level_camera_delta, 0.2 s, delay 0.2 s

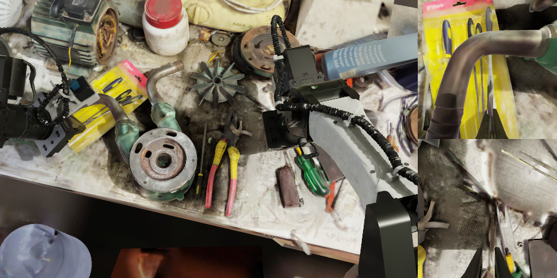R 142 771 320, -4 98 22, 99 0 15, 14. L -250 778 339, 46 84 29, 54 -1 -84, 2. Camera 806, 0 93 38, 100 0 0

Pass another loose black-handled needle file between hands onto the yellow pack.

R500500500500500500499 L499501501501500501498
